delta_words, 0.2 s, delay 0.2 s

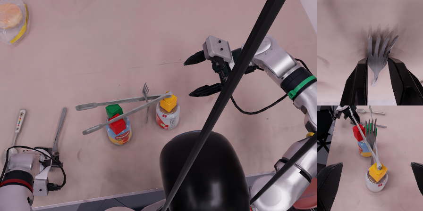R 76 672 453, -87 48 -8, -10 -1 99, 83. L -293 894 344, 3 89 46, -100 0 5, 24. Camera 906, 0 87 49, 100 0 0

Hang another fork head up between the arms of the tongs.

R left 2 up 2 near 2 tipaway 0 open 1 L close 24
